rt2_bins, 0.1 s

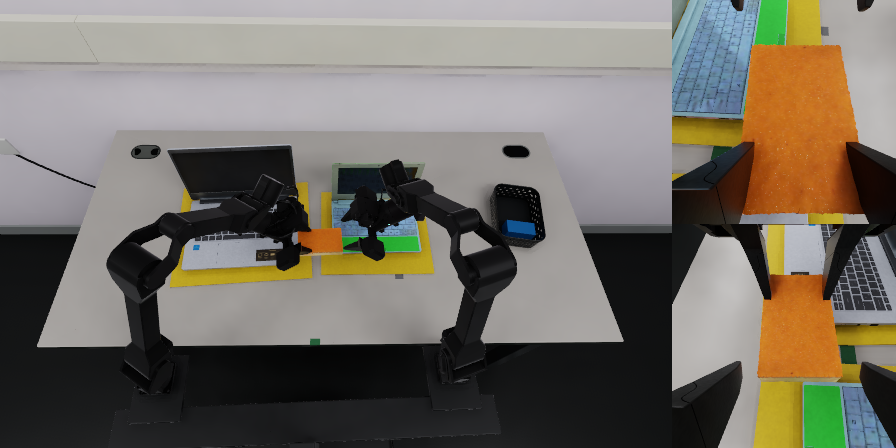R 321 -97 153, -4 74 -67, 100 4 -1, 80. L 318 3 117, 2 -70 -71, -100 -5 1, 56. Camera -143 -39 1000, 50 -3 -86, -2 -100 2

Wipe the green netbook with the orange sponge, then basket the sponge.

0 128 136 121 128 127 129 1 129 129 128 128 129 129 129
